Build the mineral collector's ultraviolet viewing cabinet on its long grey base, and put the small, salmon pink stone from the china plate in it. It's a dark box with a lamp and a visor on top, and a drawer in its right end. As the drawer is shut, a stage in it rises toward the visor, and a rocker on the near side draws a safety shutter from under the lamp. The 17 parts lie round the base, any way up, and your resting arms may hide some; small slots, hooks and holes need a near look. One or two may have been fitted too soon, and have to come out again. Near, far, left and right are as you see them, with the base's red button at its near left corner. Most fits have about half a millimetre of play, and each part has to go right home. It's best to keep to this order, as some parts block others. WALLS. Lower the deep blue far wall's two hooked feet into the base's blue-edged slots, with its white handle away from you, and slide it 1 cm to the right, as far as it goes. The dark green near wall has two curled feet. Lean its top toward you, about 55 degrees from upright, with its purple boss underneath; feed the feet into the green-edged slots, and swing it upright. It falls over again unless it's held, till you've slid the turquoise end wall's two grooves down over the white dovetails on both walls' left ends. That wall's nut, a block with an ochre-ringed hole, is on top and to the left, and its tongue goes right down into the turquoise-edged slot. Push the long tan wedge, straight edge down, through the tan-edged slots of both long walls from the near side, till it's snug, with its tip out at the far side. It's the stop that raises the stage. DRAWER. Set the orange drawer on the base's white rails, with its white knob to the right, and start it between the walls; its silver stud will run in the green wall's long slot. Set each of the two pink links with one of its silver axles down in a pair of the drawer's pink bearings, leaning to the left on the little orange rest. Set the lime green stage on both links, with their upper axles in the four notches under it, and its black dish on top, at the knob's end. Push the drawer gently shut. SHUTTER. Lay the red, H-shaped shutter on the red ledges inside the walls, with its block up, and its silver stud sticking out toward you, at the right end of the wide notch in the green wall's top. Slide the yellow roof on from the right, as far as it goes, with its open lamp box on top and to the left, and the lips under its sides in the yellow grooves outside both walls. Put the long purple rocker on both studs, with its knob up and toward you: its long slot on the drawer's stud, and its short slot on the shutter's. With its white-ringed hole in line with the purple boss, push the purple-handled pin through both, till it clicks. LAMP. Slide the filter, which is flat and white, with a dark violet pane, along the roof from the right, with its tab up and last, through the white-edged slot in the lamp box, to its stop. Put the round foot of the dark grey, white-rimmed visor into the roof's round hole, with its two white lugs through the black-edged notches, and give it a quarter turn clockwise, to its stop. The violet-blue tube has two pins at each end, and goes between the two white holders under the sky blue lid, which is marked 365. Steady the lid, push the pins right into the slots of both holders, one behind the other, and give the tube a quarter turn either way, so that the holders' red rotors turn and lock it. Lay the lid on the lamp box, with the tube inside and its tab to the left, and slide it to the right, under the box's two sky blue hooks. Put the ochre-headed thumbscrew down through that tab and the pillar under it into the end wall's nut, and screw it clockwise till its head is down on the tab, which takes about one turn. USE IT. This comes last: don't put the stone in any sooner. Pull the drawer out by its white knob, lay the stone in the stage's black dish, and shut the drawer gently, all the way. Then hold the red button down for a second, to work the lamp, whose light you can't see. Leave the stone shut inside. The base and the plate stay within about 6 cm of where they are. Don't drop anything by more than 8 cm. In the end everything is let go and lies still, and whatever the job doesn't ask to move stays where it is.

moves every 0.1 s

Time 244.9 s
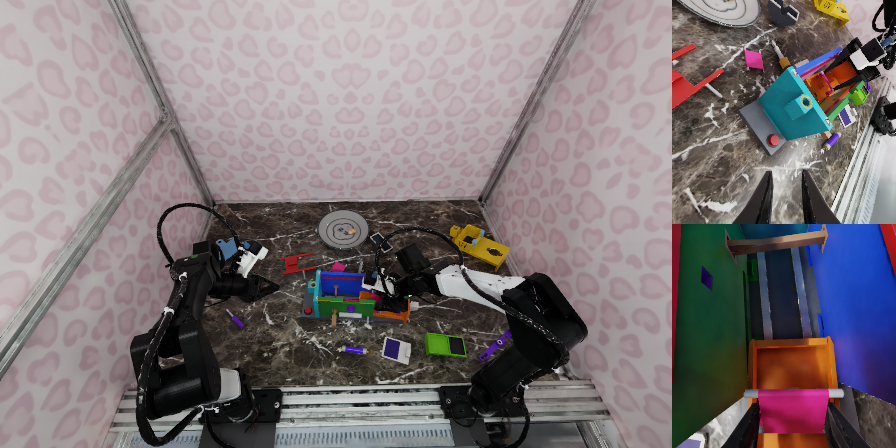C549 R527709347442581508517502599042 L456681344578557525560444442023

R494490501502499504490
R494490500502499504490
R495491500502499504490
R496492501502499503490
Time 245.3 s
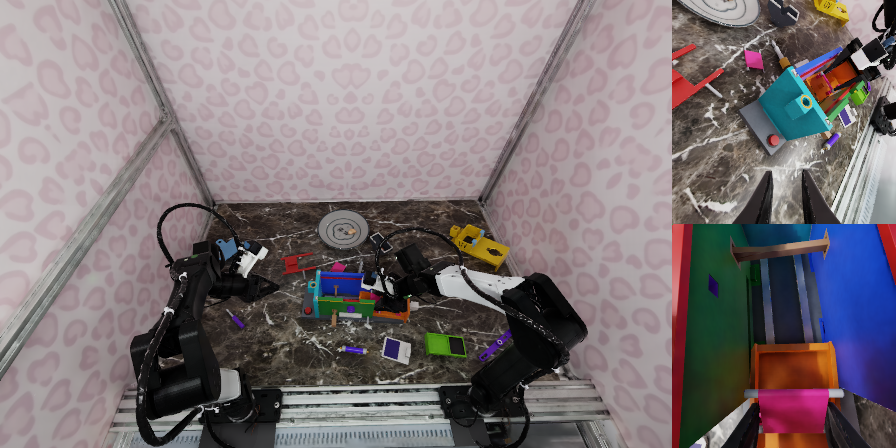C549 R526709346440580508516502599042 L456681344578557525560444442023

R498492501
R499493502
R499495501
R500498501
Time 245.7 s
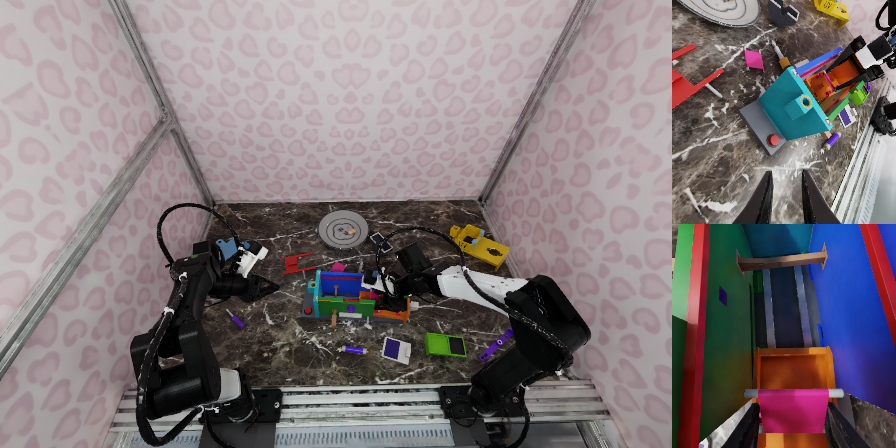C549 R525707346439579509516501599042 L456681344578557525560444442023

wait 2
R500502501
R499504502
R499504502
R500504501
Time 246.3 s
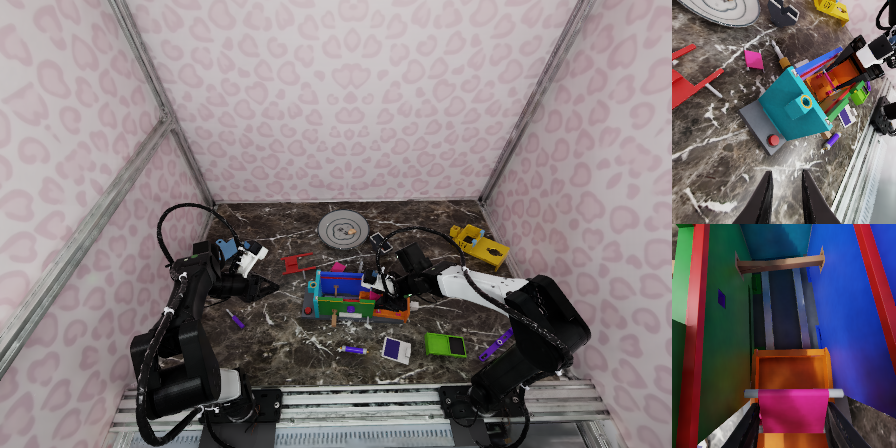C549 R525707347438578509516500599042 L456681344578557525560444442023

R500506501500500499490
R499507502
R499510502
R500513501
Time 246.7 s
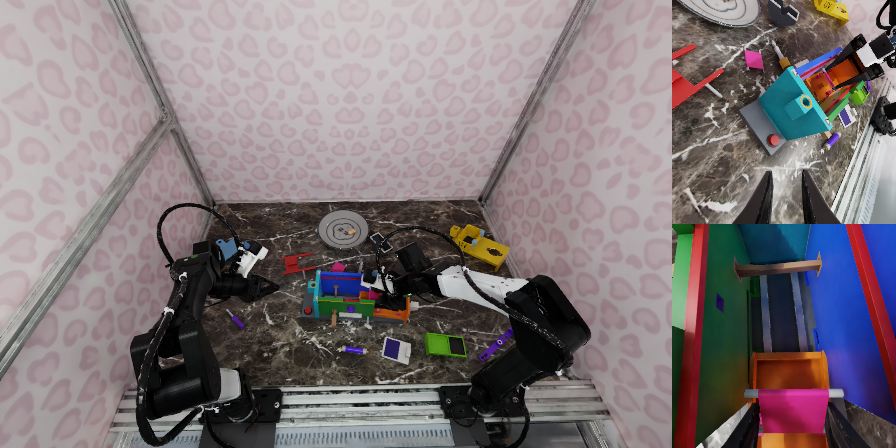C549 R524706348438578510515499599042 L456681344578557525560444442023

R501516499
R503519496497500497490
R504519495497500497490
R503516496497500497490
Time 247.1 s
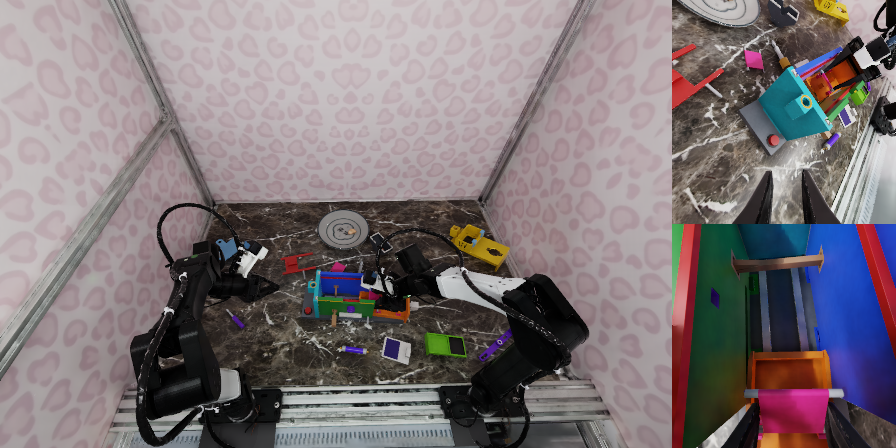C549 R525708347438578510515499599042 L456681344578557525560444442023

R503513497498500497490
R502512498498500497490
R503512498498500497490
R503512498498501497490
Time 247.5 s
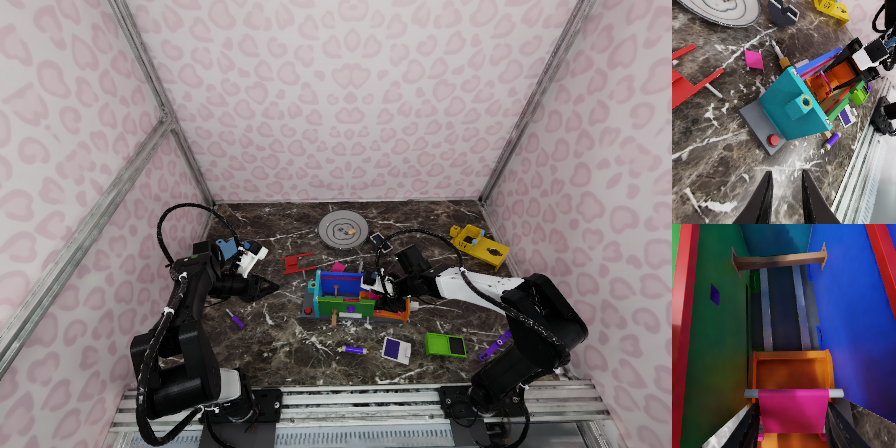C549 R525709347438578510515500599042 L456681344578557525560444442023

R503511498498501497490
R503507499
R502507500
R502506500
R502506500
R502506500
R502505499
R502505500
R502505499
R502505500
R502505499
R502505499
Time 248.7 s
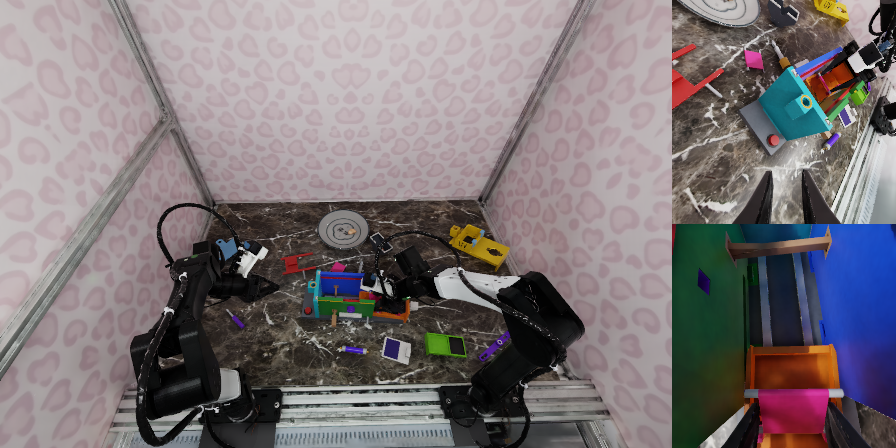C549 R525711347439579509515500599042 L456681344578557525560444442023

R501502499
hold
hold
R501500499500500500514
R501500499500500500508
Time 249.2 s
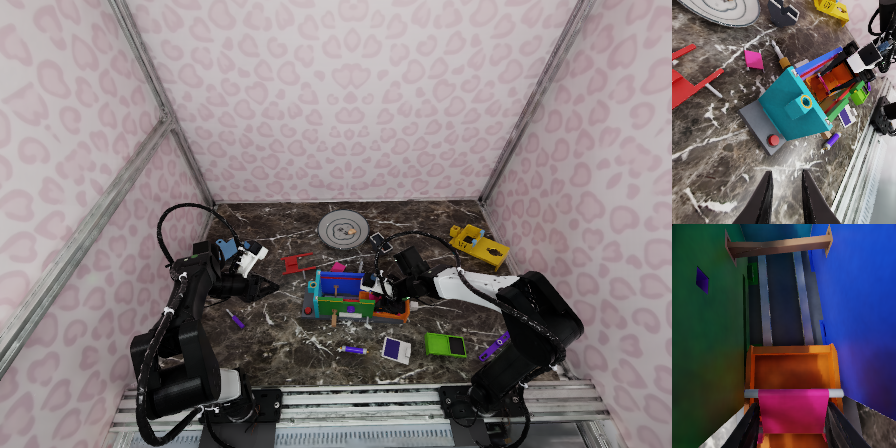C549 R525711347440579509515500599047 L456681344578557525560444442023

R501501499500500500507
hold
hold
hold
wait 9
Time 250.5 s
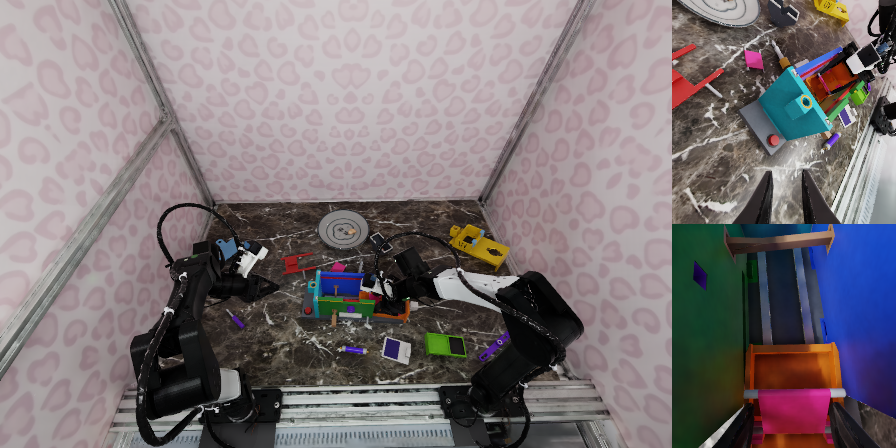C549 R525712347440579509515500599050 L456681344578557525560444442023

hold
hold
hold
hold
R510495490496498498500 L497506498487498507535
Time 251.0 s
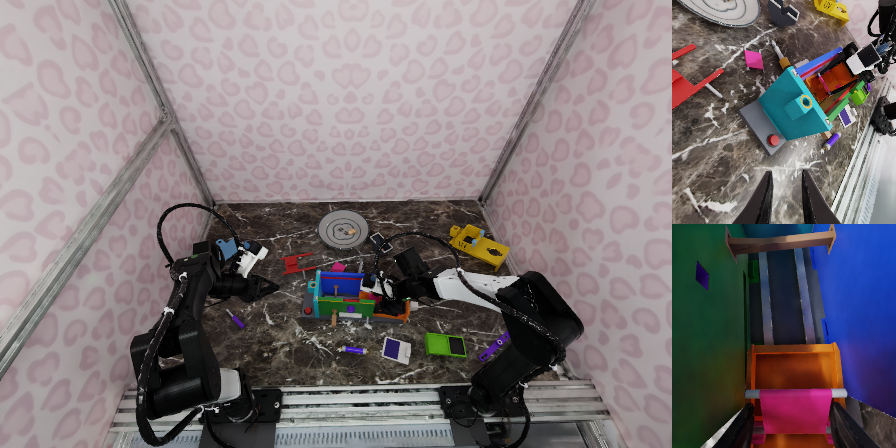C549 R525712346440579509515500599050 L456681344578558525560444443030

R520492480492496496500 L494511497475496513535
R528481477490498495500 L497508515469498522520
R532472476489500495500 L501503531469500528500
R520447487492504503500 L510504548474501533500
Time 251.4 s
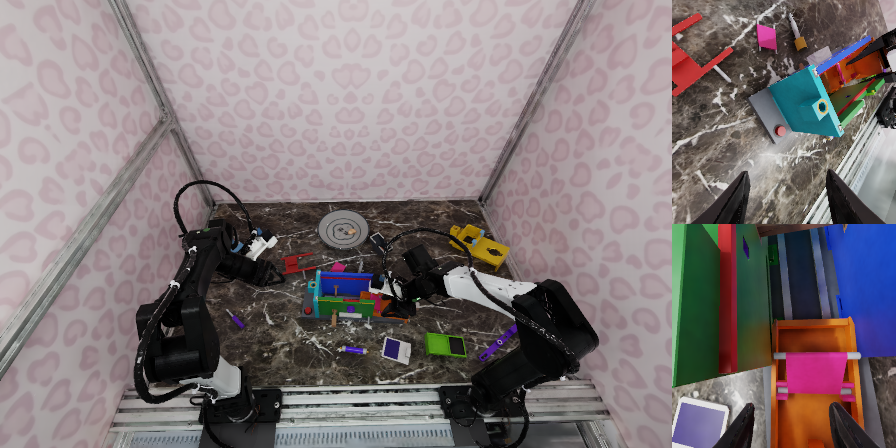C549 R533707341442582502516509598049 L458681353566575508569445453057

R509429497493508510500 L514509554479499537500
R522430496490520519500 L526521555485498538500
R541439492484531524500 L535531555490498538500
R561459482481541526500 L541542546495497536500
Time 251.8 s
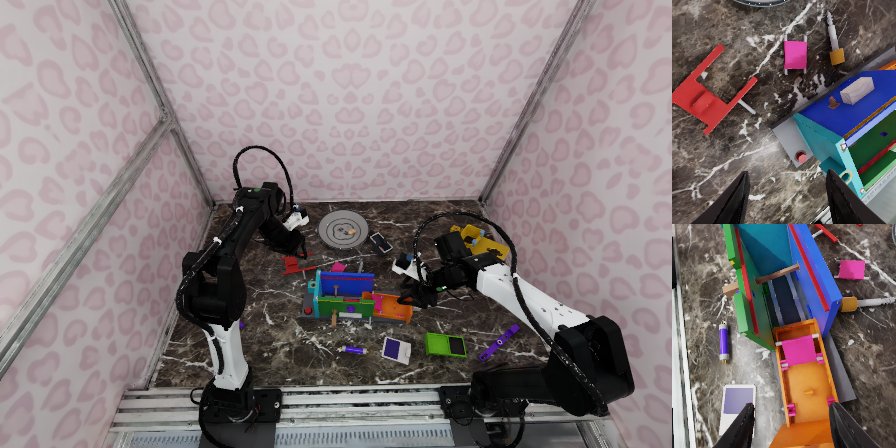C549 R541689342433573509532517593049 L469683371542591497580462453057

R562472475481544527500 L543549540498496534500
R548483474487538524500 L542552527500496530500
R537486480492533520500 L542550523503497526500
R522490489497522514500 L536543514504499520500
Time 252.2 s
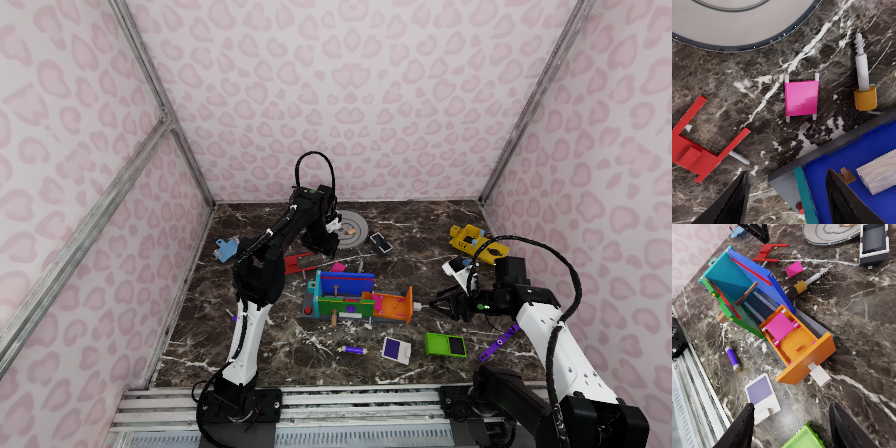C549 R563683335428559537566541563049 L490700381513599496585486449057

R514494494500514509500 L532536510504500516500
R505495498501507505500 L521525507504499511500
R501496500501502503500 L515519506503499508500
R499495502 L503512504502498507500
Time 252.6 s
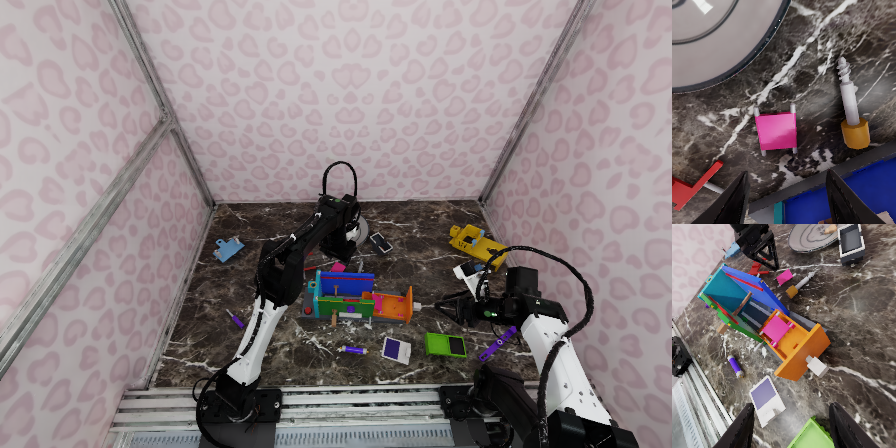C549 R566683333429556542569546556049 L500707382506600497584494446057

R500495503 L498509506502498505500
R500495503 L496508504501498505500
R500495503 L496508503501498505500
R500495503 L497508503501498504500
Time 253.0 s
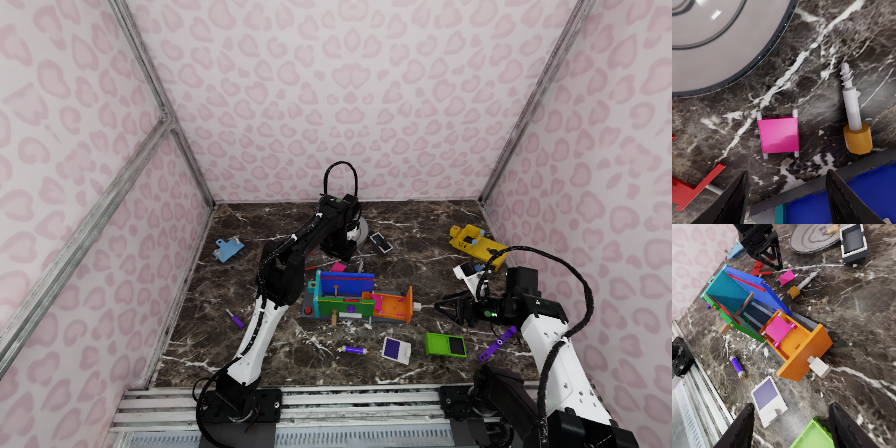C549 R565683333428556542569546556049 L500707382505600499584495447057

R501496503 L496508503500498504500
R501496503 L497507503500499504500
R501496503 L498505501
R501497503 L498502499
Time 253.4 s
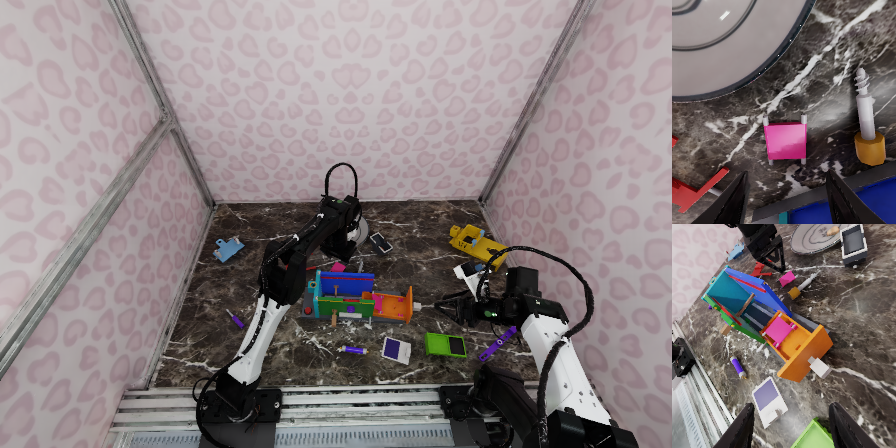C549 R565682333428555542569547556049 L499709384502600499585498448057

R501497503 L498499498
R501497503 L499499498
R500498502
hold
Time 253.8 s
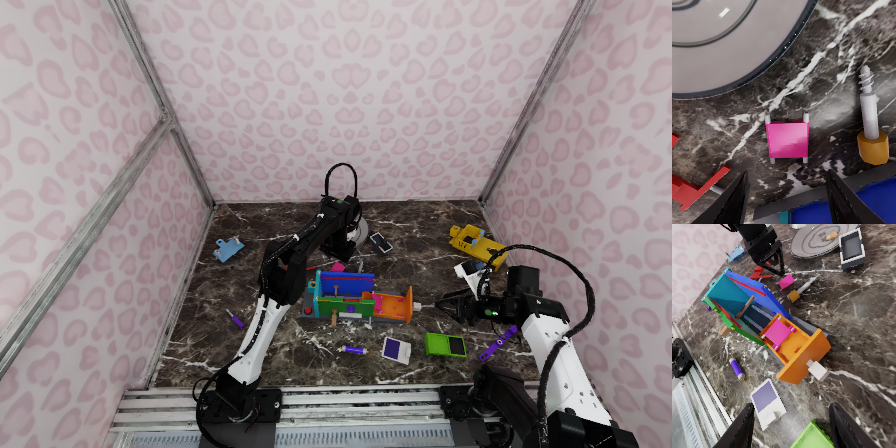C549 R566681334428555543569545557049 L499709384501600499585499448057

hold
hold
hold
L505506507503500497500
L509512513507499496500
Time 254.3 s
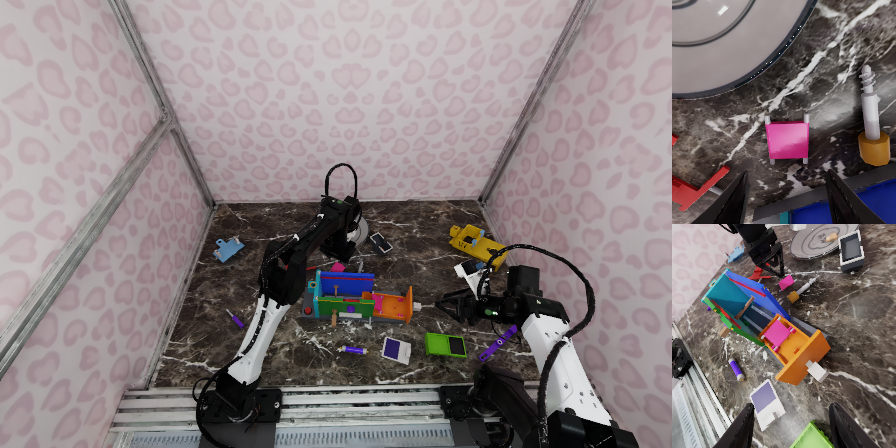C549 R566681334428555544569545557049 L499711384501600499585499448057

L509511514507499495500
L507510511506499496500
L506505508505500497500
L503506504503500498500
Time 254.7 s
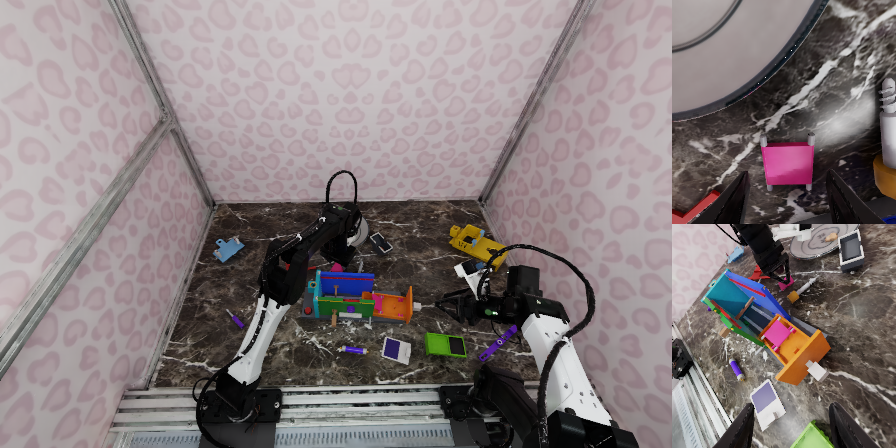C549 R566681334428555544569545557049 L499717384501600500586499448057

L502504502
L503502503502500498500
L503501504503500498500
L504500505503500498500
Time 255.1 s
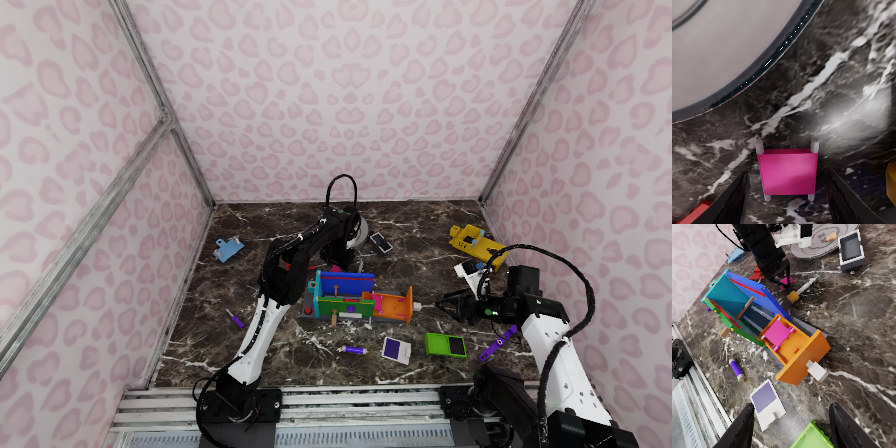C549 R566681334428555544569545557049 L499720383501600498586499448057

L503500504503500498500
L502500502502500499500
L502502501
L501501501501500499500
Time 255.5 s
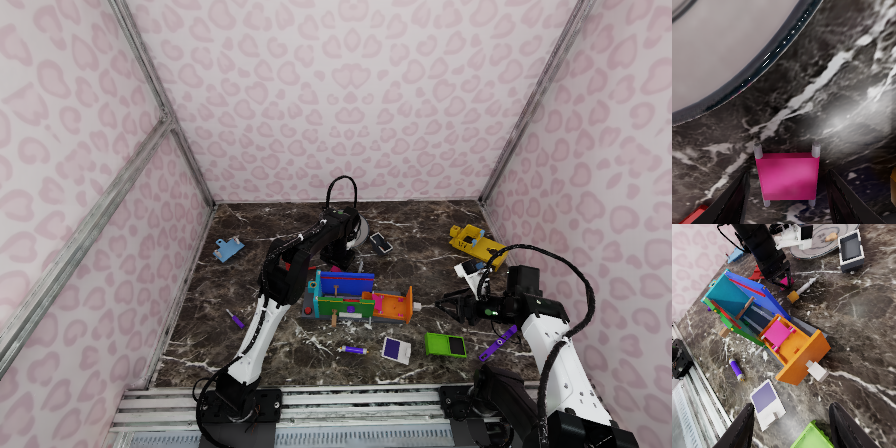C549 R566681334428555544569545557049 L499721383500600499586499448057

L502501501
L501501501
L501501501
L501501501
L502501501
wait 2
L501502501
